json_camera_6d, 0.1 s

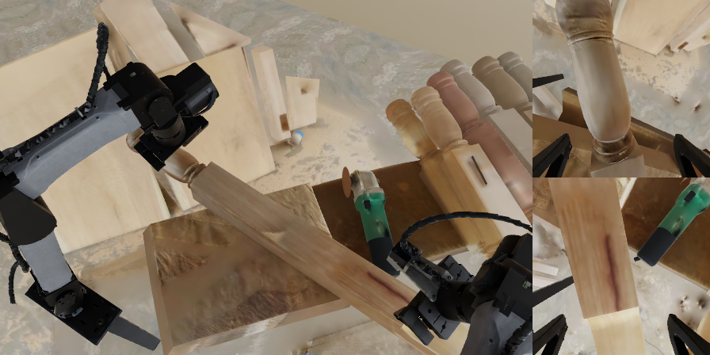R 260 204 674, -22 22 95, 72 -63 31, 93. L -187 -69 818, -9 18 98, 69 -70 19, 93. Camera 912, 0 -49 -87
{"right": {"position": [0.260, 0.204, 0.674], "rotation": [-0.664, -0.748, 0.017, 0.715, -0.628, 0.307], "gripper": 0.093}, "left": {"position": [-0.187, -0.069, 0.818], "rotation": [-0.717, -0.694, 0.064, 0.691, -0.698, 0.188], "gripper": 0.093}}

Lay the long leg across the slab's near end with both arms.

{"right": {"position": [0.247, 0.203, 0.674], "rotation": [-0.714, -0.699, -0.035, 0.639, -0.672, 0.374], "gripper": 0.093}, "left": {"position": [-0.187, -0.066, 0.819], "rotation": [-0.774, -0.633, 0.014, 0.618, -0.750, 0.234], "gripper": 0.093}}
